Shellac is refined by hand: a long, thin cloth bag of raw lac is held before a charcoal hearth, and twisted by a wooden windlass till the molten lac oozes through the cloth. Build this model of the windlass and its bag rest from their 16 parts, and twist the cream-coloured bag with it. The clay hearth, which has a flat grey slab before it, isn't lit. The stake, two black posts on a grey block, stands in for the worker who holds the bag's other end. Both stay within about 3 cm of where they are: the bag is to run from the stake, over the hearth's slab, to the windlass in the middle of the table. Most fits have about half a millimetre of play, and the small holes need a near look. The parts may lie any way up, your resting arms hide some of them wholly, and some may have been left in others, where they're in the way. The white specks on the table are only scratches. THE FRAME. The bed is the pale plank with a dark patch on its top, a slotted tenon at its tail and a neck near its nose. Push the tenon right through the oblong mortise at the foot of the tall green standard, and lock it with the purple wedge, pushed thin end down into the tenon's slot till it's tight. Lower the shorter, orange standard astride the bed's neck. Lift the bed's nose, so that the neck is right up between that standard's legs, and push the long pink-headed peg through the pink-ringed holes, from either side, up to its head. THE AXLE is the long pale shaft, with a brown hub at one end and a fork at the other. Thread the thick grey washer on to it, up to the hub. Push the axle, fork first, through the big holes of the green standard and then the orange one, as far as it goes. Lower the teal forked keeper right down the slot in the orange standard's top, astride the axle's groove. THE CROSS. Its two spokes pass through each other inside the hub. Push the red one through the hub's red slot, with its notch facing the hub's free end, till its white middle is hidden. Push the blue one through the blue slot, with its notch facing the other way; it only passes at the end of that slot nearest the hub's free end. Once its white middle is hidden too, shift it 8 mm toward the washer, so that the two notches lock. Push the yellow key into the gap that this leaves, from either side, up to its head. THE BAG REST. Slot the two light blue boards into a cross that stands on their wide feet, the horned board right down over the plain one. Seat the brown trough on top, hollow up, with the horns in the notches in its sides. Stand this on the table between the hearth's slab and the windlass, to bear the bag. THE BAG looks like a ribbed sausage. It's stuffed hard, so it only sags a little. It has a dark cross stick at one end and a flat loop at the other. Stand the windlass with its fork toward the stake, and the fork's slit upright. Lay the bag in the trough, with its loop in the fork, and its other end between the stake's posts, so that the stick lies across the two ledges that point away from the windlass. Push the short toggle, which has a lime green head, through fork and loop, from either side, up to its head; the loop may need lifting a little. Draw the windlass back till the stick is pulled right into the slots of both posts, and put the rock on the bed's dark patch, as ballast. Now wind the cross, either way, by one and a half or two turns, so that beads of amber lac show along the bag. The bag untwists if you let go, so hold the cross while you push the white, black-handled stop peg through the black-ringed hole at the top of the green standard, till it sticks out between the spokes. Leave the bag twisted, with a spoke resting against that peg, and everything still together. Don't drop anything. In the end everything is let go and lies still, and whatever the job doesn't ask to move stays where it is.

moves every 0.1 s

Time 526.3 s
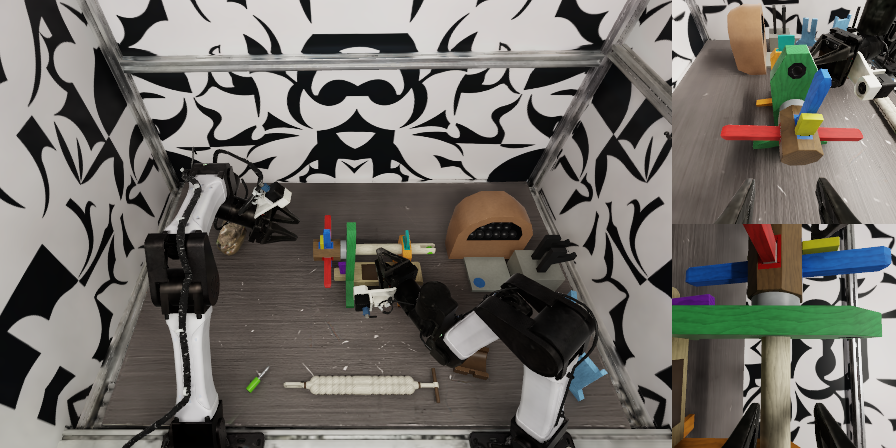C551 R524683374451501587500400501037 L476674384591542495495500400043

R513503482 L518492489
R524503473497501499500 L523487486500496500506
R532499470496502500500 L528482487503496500506
R536496471496503501500 L528482490504494499500
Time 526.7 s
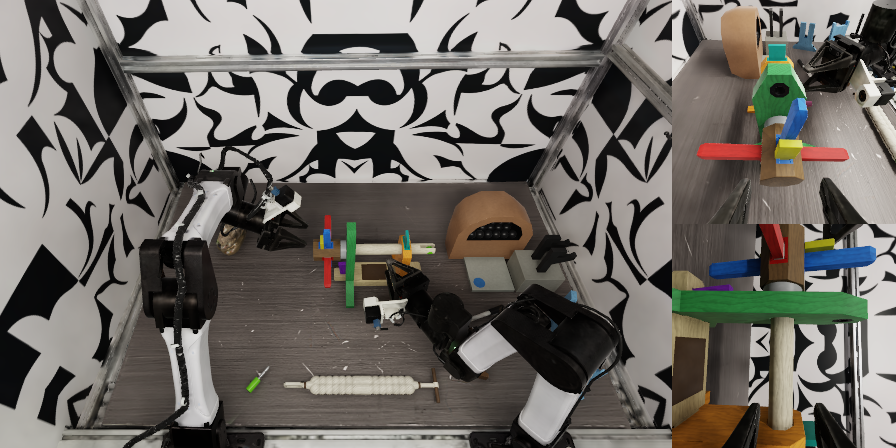C551 R530682366451504587498400503037 L483671378590543497497497400049

R526500481496502500500 L518489498503495499500
R531508488489505499506 L509495505503496499500
R537513493482507497506 L503500510502497499500
R536515493482506497500 L501503506
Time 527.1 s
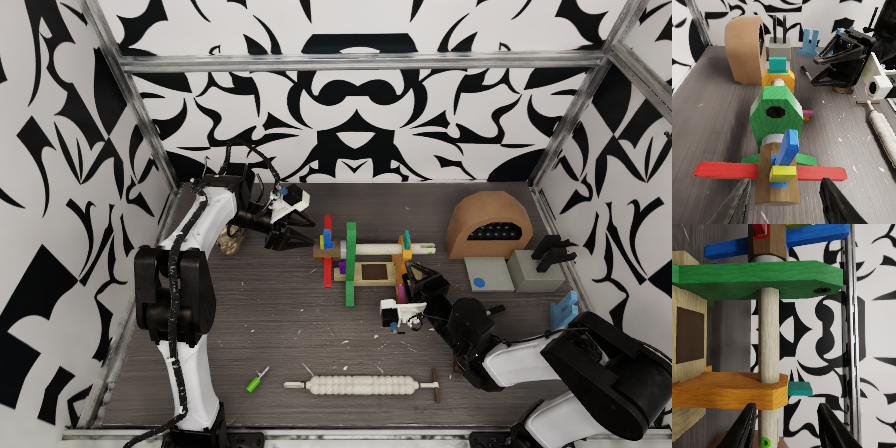C551 R540677363456506590501400507043 L487668377591542500501499400049

R538520493478506496505 L501503504
R539535492471506494505 L501503503
R532537491473504494500 L501501502
R532532490473504495505
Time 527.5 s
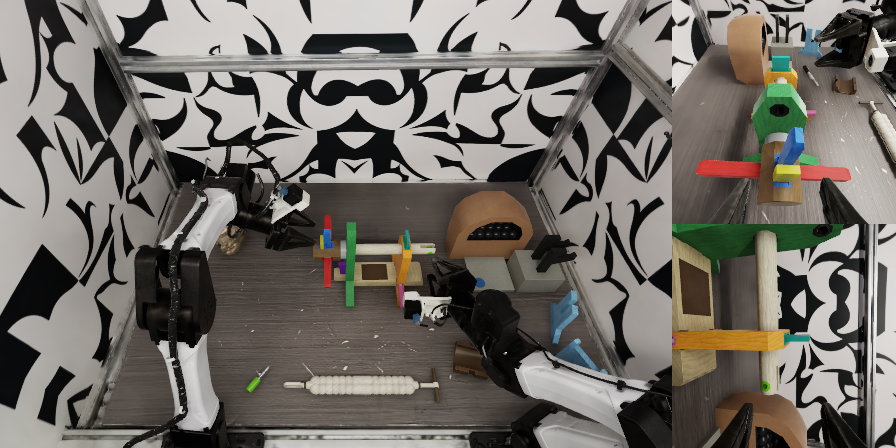C551 R553677362464520591501402522048 L487669378591542501502499400049

R533531491471504495505
R528525492475503496500
R530521489475503498505
R532524487473503498505
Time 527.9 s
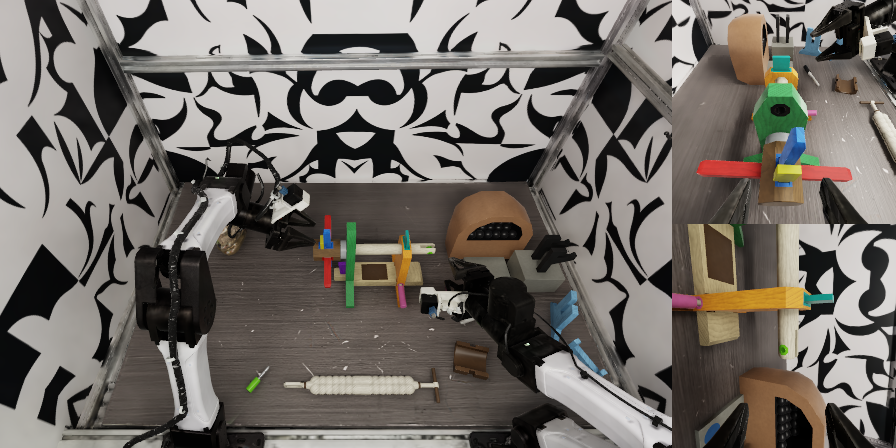C551 R564679362472538588501408540055 L487669378591542501502499400049

R527523488476503498500
R528519487476503499505
R530519485474502499505
R527516487478502499500
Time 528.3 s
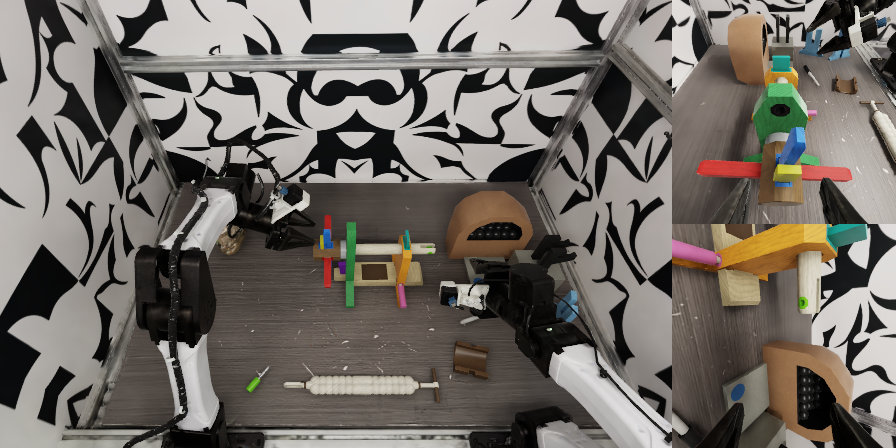C551 R576680361480554582504417556061 L487669378591542501502499400049

R528515486477502499505
R528520483475501499505
R524518485478501500500
R526515484477502500505
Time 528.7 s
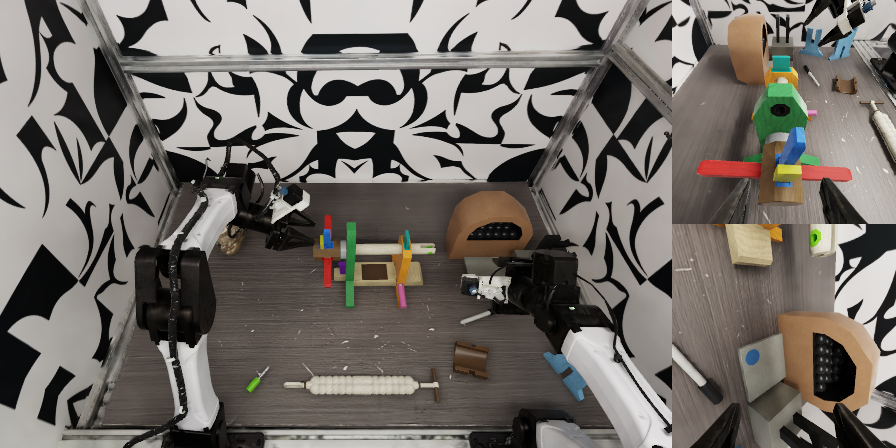C551 R587681360487568572508428569066 L487669378591542501502499400049

R528515482475502500505
R524513485479501501500
R526513483478502501505
R527515480476502502505
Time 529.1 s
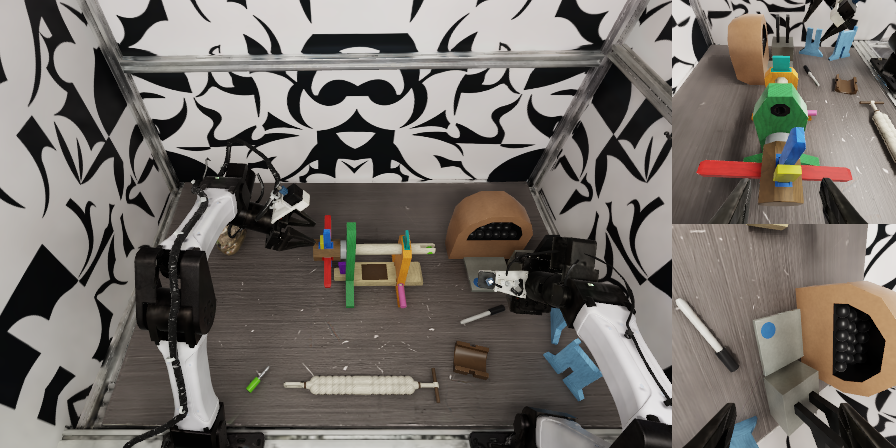C551 R597682358493580560512441580073 L487669378591542501502499400049

R522512483479501502500
R525511483478502502505
R527512480476503502505
R523511482479503502500
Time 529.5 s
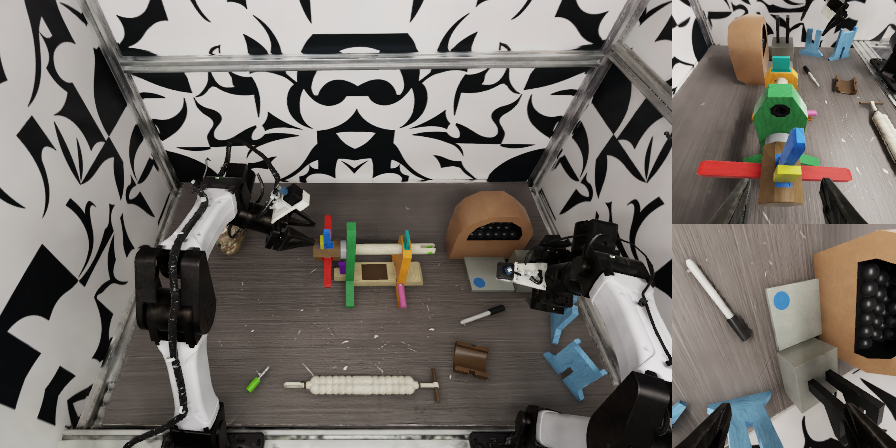C551 R608682358497589546517455588079 L487669378591542501502499400049

R527511480478504502500
R529511477476504502500
R525509481479504502500
R525510480478504502500
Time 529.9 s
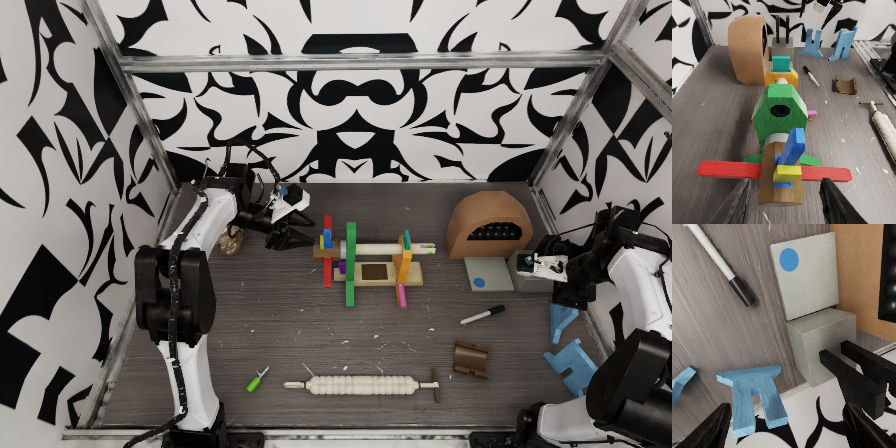C551 R619683357500595532523469592079 L487669378591542501502499400049

R521511477478504502500
R523509478478504502500
R515509479482503503500
R510509479483502503500
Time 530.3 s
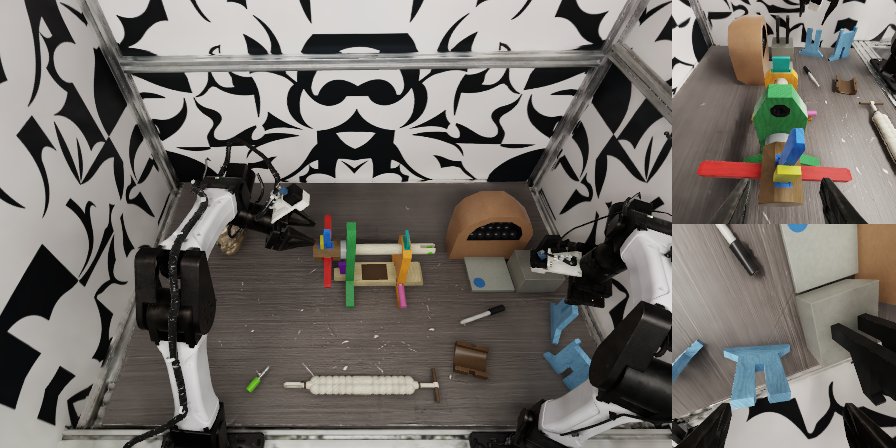C551 R627683356504598519527480594079 L487669378591542501502499400049

R508508480484502504500
R509508482485502504500
R508508483486502504500
R505508482487501504500
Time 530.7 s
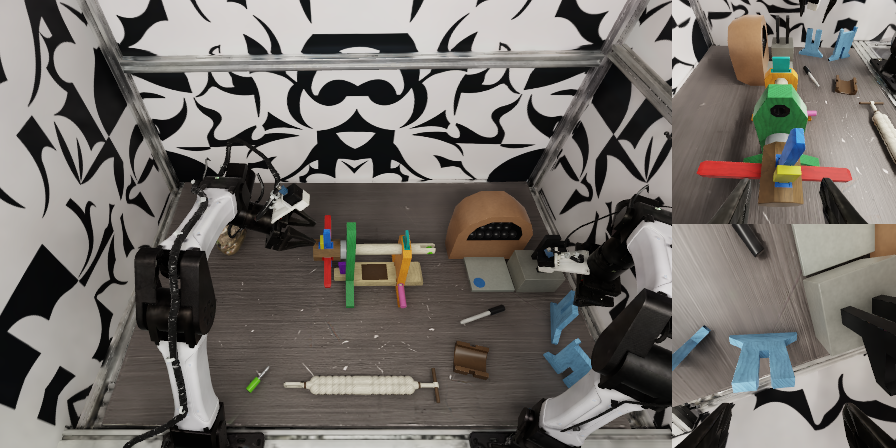C551 R631683355505599512530487595079 L487669378591542501502499400049

R503507483487501504500
R503507484488501504500
R504508484488501504500
R502508484489501505500
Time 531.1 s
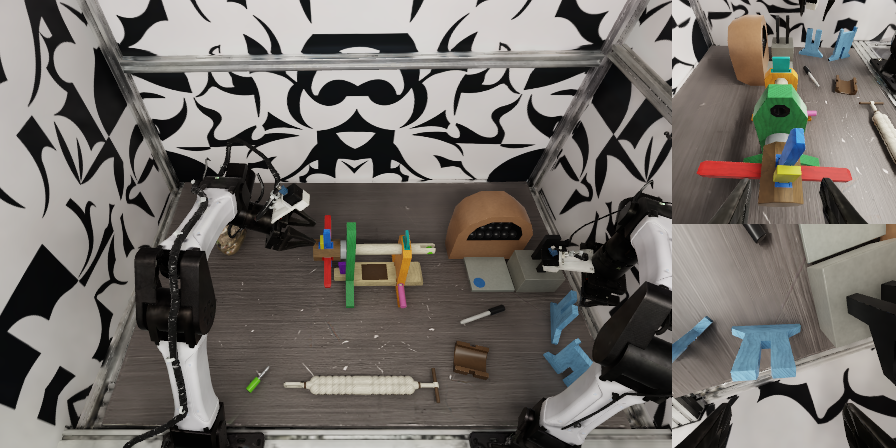C551 R634683354506600507532492594079 L487669378591542501502499400049

R499508484490500505500
R496507485491500505500
R495507486492499505500
R495507487492499505500
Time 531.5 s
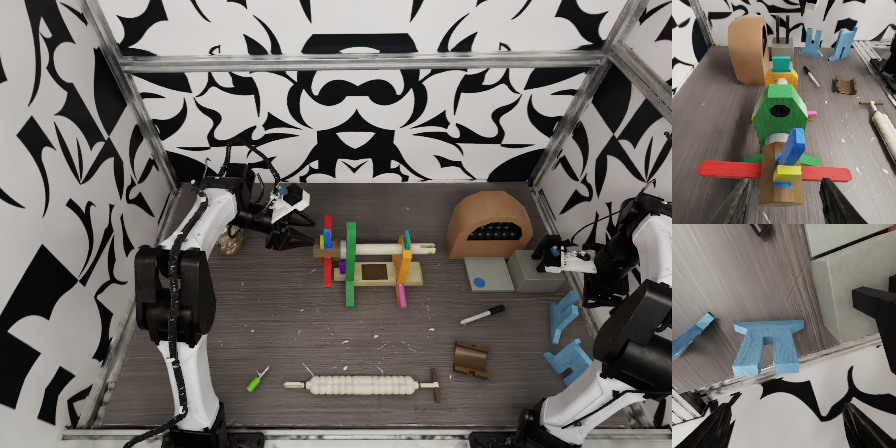C551 R635684353506600505532494595079 L487669378591542501502499400049

R495507488493499505500
R495506489494500505500
R496504492496500504500
R496502495498500503500
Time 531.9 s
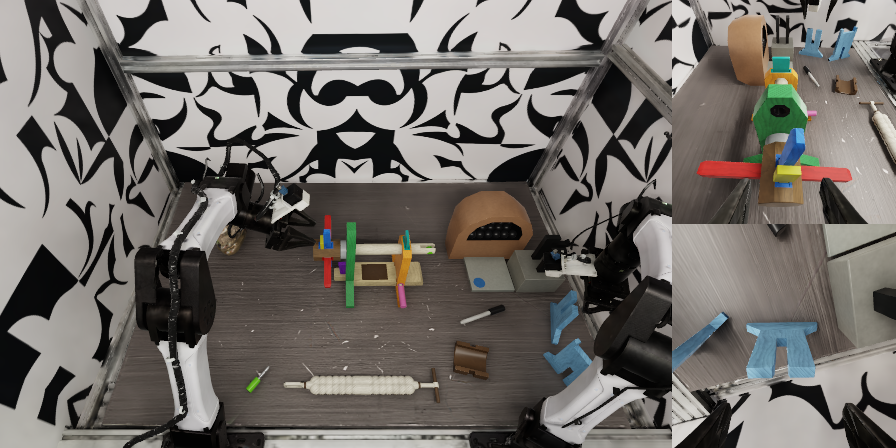C551 R634685350503600499532500595079 L487669378591542501502499400049

R497501498
R498500501
hold
hold
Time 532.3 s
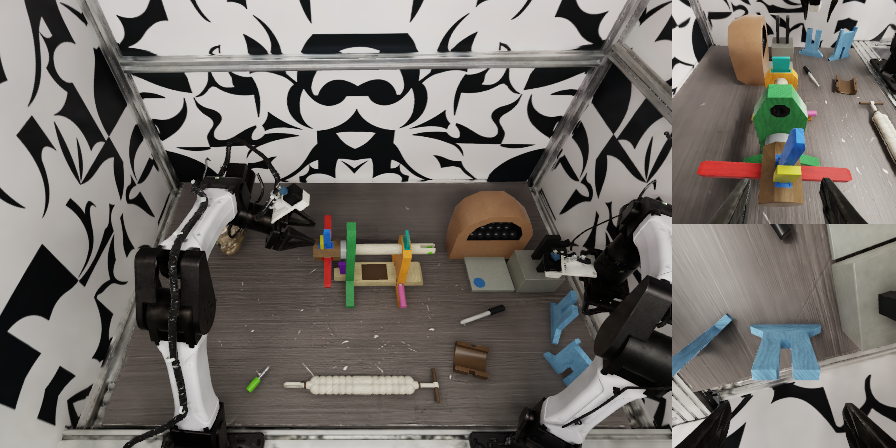C551 R634685350501600498532501595079 L487669378591542501502499400049

hold
hold
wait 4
R499507501 L502500500
R497513501500499499500 L503500501
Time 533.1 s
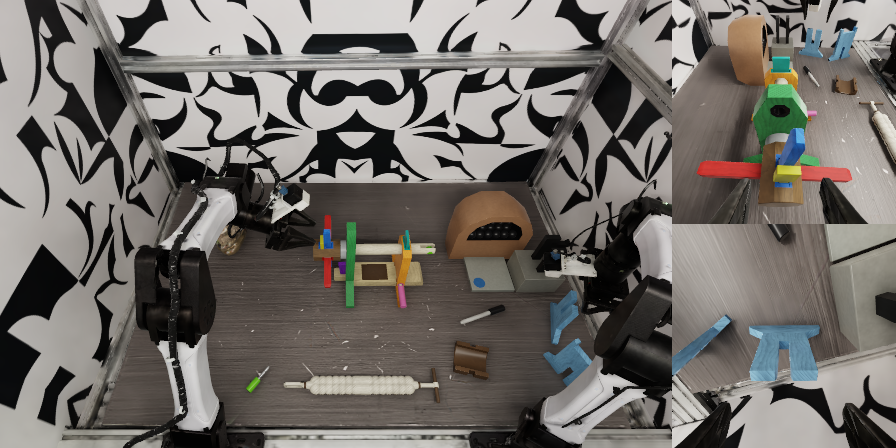C551 R634686350501600499532500595079 L487669378591542501502499400049

R496523501 L506499501
R495528499500498500500 L509499501
R496527500 L510499501
R497519502502498499500 L508500500
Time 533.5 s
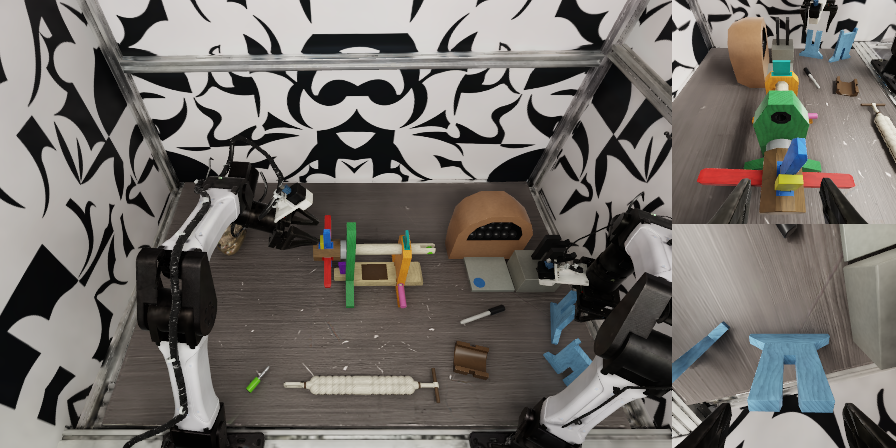C551 R633693349500600497532502595079 L489668378591542501501500400049

R498515504503498498500 L508500501
R498513504503498499500 L508500501
R497513502 L509500501
R497511502 L508500501
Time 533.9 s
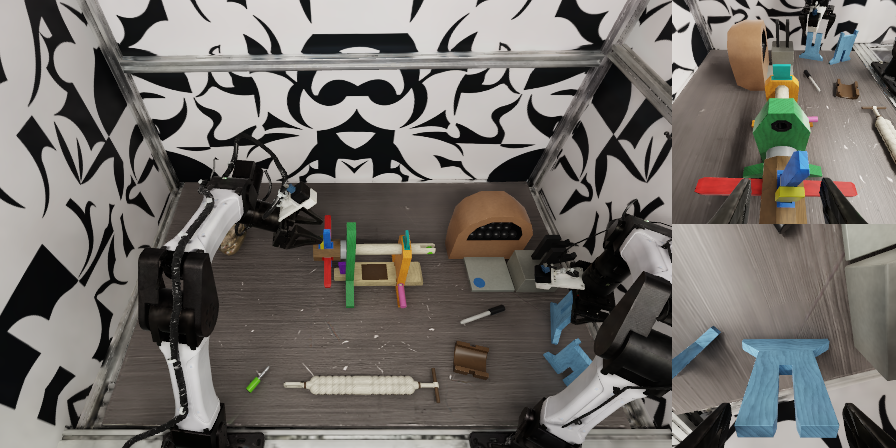C551 R633697350501600499531500595079 L491668378591541501501500400049

R497508501 L508501502
R497505500 L509501502
R496504499 L510501502
R496504498 L508501502
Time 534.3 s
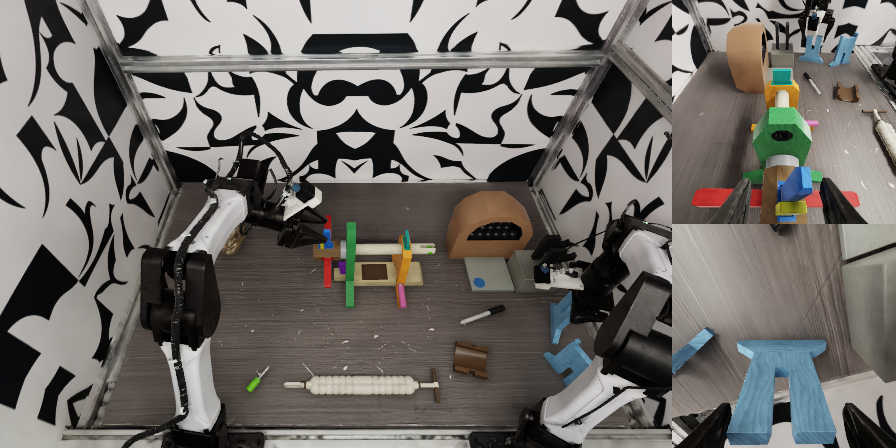C551 R634698351501600501531499595079 L494667379591541501501500400049

R495504498 L504501502
R495504498 L501502502
R496503498 L500502502
R498500500 L500502502
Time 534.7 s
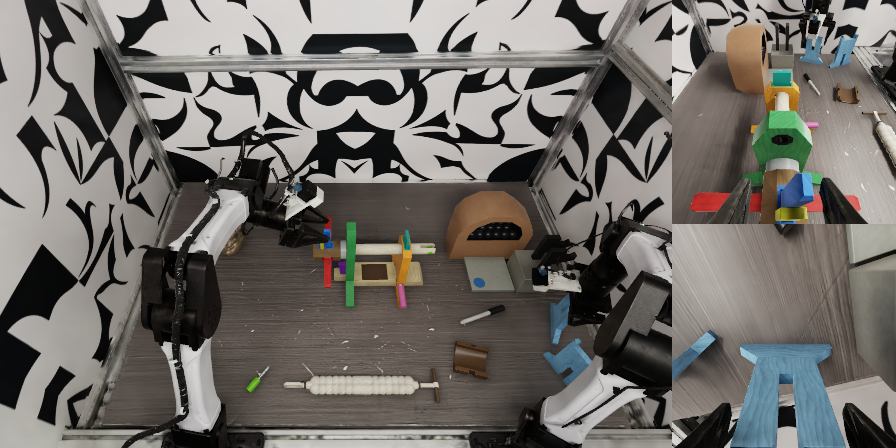C551 R633699350501600500530500595079 L494667379591540500501499400049

L500502502
R499498501 L500502501
R499498500 L500502501
R500498500 L500502501
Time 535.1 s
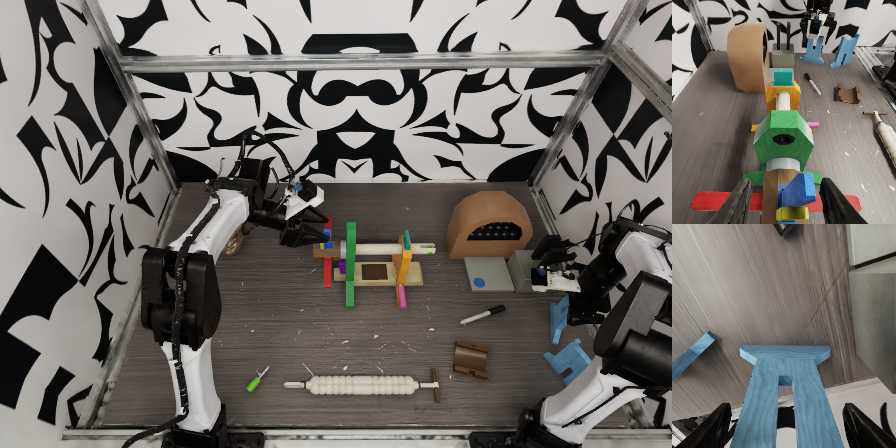C551 R632699350501600500530500595079 L494667379591541501502499400049

hold
R500498500
R500498500
hold
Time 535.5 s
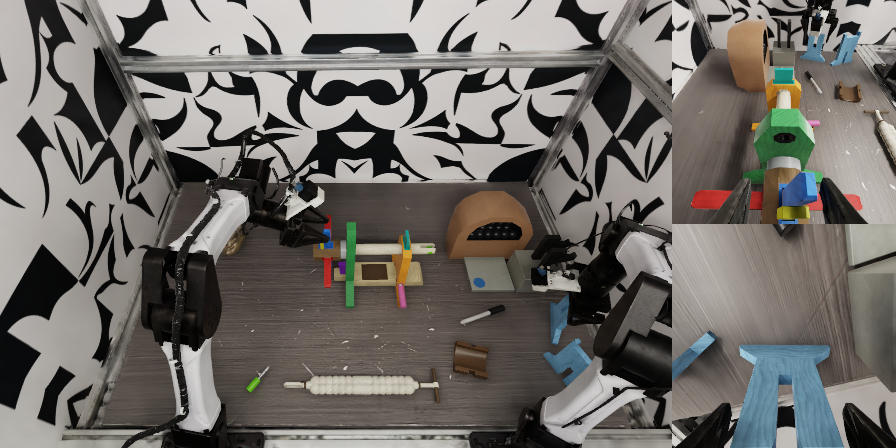C551 R632699350501600500530500595079 L494668379591542501502499400049

hold
hold
hold
R500500499499501500467 L501500500501500500463
R500500499499501500467 L501500500501500500463
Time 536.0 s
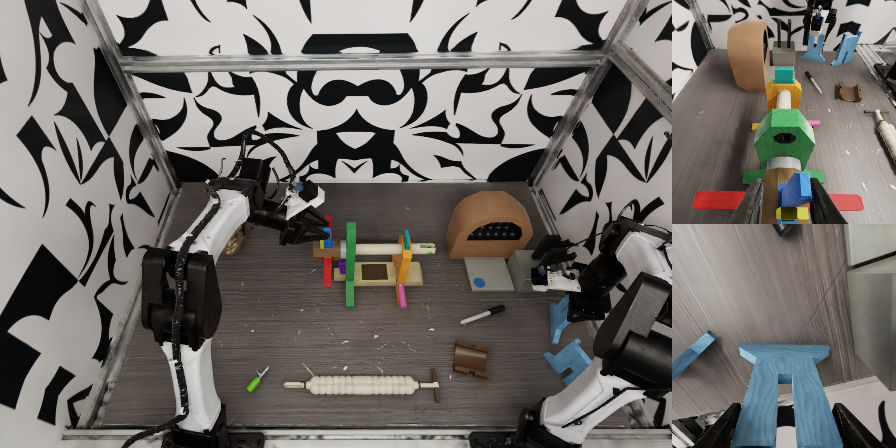C551 R632699350501600500530499595062 L495667379591542501502499400022

R500500499499501500482 L500500500501500500481
R500500500499500500487
R500500500499500500487
R500500500499500500487
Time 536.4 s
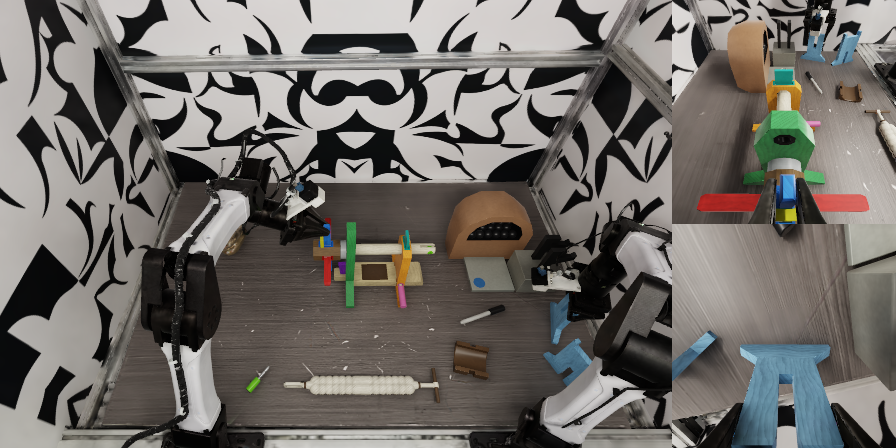C551 R632699350501600500530499595059 L495667379591542501502500400012

hold
hold
hold
hold
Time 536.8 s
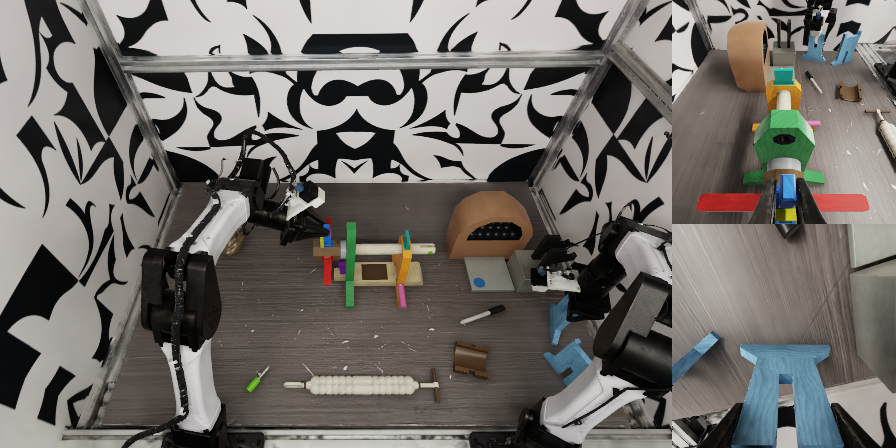C551 R632699350501600499530500596059 L495668379591542501502500400012

R502500501
R502501501
R502501501
R502501501
R502501501
R502501501
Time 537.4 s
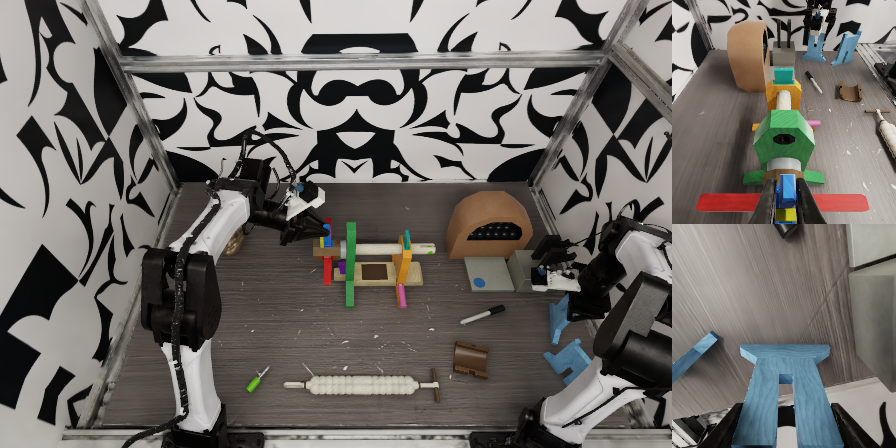C551 R632698350501600499530500596059 L495668379591542501502500400012

hold
hold
hold
R501492500 L500500500500500500531
R501484500 L500500500500500500531
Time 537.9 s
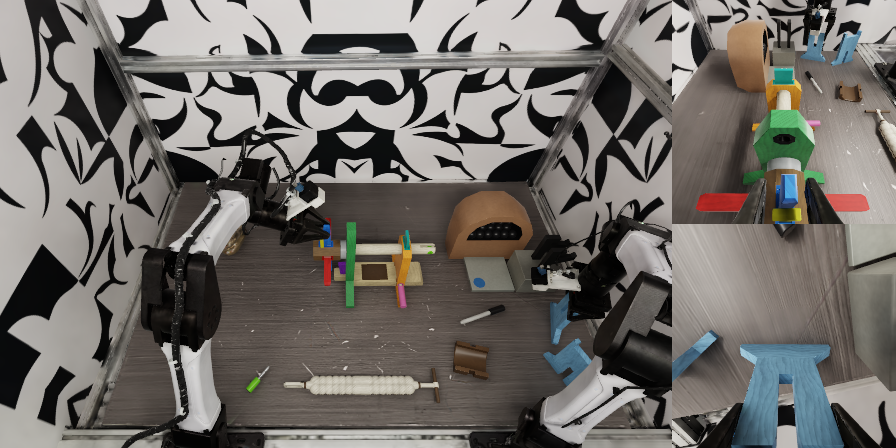C551 R633698351501600500530500596059 L495668379591542501502500400035

R494472499501504500490 L500500500499500500516
R486464495500507500490
R484469492499507501490
R472474489499513501490 L495498500
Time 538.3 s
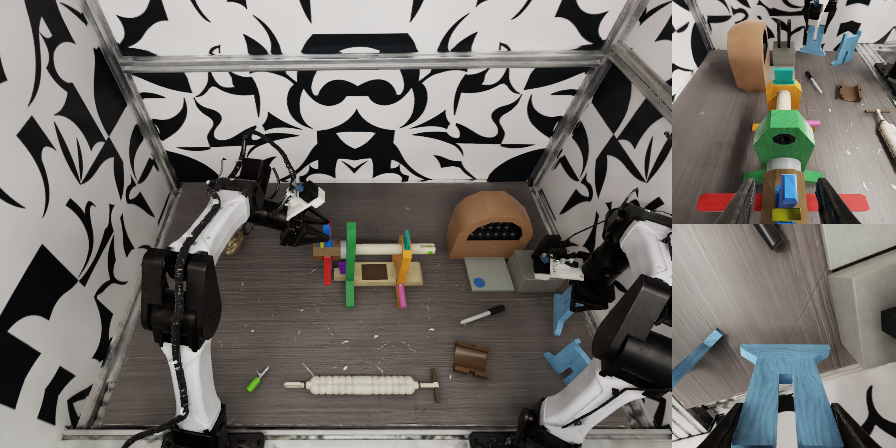C551 R631690352502600500535499594059 L495668379591542501502500400043

R463481486499519501490 L490496501
R454485485499524501490 L483492501
R451489482499528502490 L475488502
R453493484499530502490 L470488501500499500500
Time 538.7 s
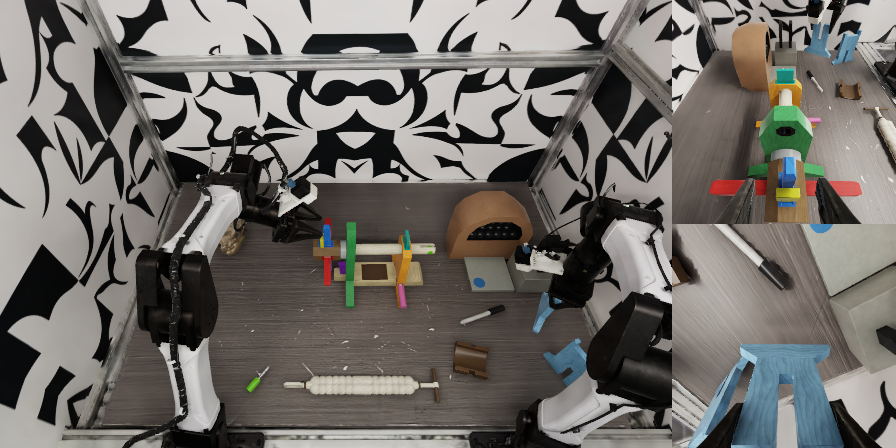C551 R618685350502600500552499586059 L489664379590543503503502400043

R455495486499532502490 L470491499
R456497492499532502490 L481498497497501499500
R456499495499533502490 L491502498497502499500
R458502501500533501490 L499507498496502498500
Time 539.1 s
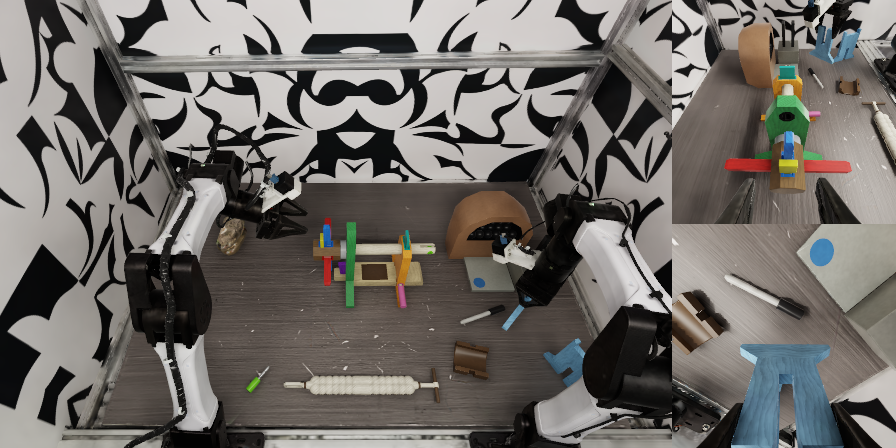C551 R603684350501600499572500569059 L483660379590544505504503400043

R459504505500533501490 L501507500496502498500
R461507511500533501490 L501506502497501498500
R464510518500533501490 L501506503497501498500
R475508518501526501490 L501504503497501498500
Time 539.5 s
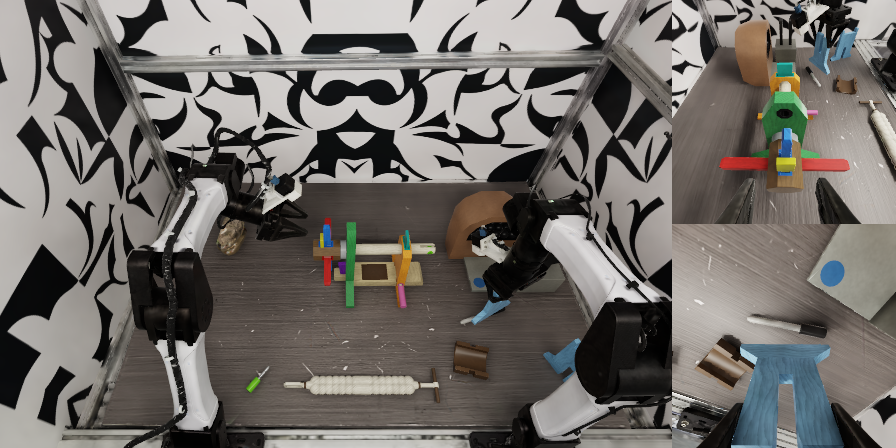C551 R590687352501600496588501547059 L483662379590544503503501400043

R476507523503525501490
R474506526503525501490 L501498500
R477506525503521501490 L500497499
R475508525503520501490 L500498499
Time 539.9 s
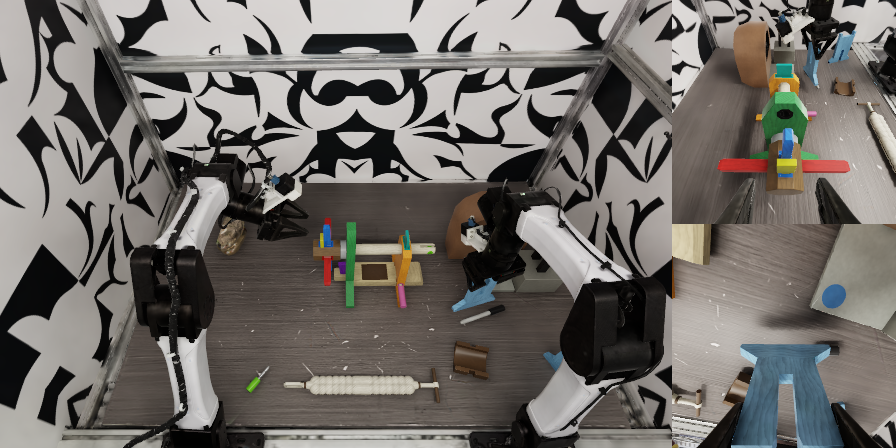C551 R583690358501600497596500528059 L483663379591542502502500400043

R478507522503519501490
R478505522503518501490
R481504519503515501490
R486504516503512501490
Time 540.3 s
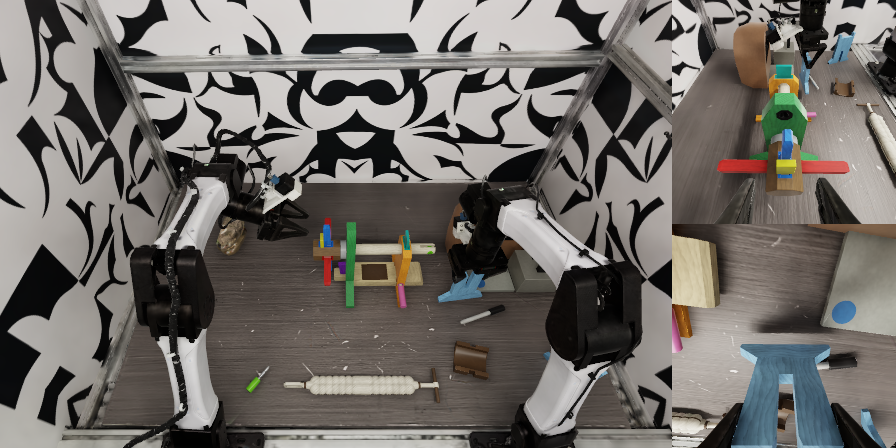C551 R577692364501600497599500513059 L483662379591542501502500400043

R490504514502510501490
R492504514502507501490
R492504513502505501490
R492504511502504501490
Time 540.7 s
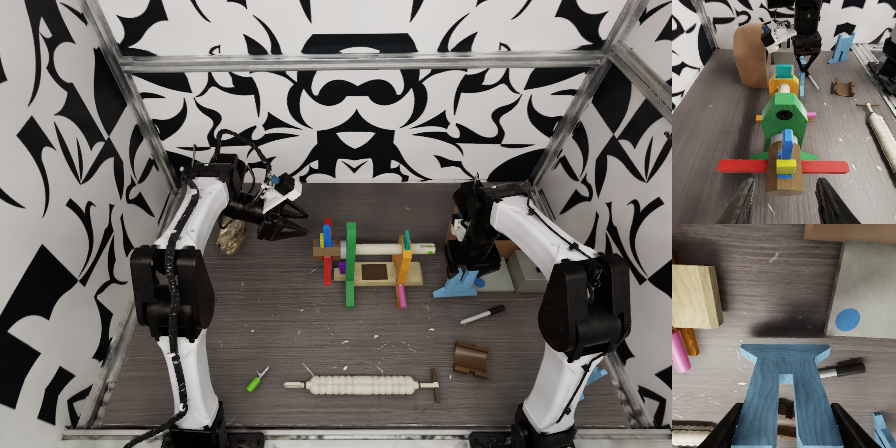C551 R575694367501600497600500506059 L483662379591542501502500400043

R492503510502504501490
R492503510502504501490
R493503510502503501490
R495502508502502501490
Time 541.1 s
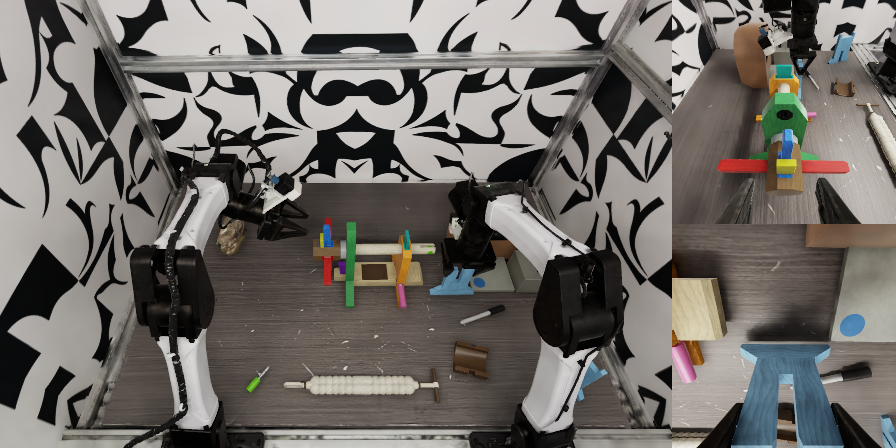C551 R574695369501600497600499502059 L483662379591542502502500400043

R496500506
R497499504
R497499504
R497499504
R497499504
